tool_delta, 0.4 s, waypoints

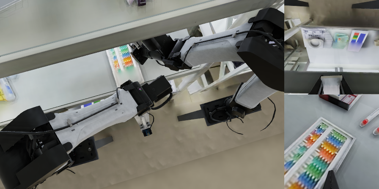R -40 650 304, -61 66 44, 59 0 81, 0. L -22 680 93, -6 99 15, -95 0 -32, 27. Camera 685, 0 98 17, 100 0 0

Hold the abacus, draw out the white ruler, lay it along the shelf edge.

R470502501499489499500 L534500494499501498473
